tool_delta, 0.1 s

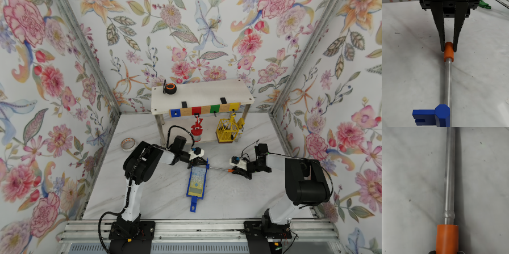R 230 856 389, -69 71 14, 20 1 98, 16. L 70 828 425, 94 27 -19, -19 -1 -98, 7. Camera 878, -1 77 64, 100 1 0

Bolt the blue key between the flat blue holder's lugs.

R494497493501500500484 L499501496499500501493
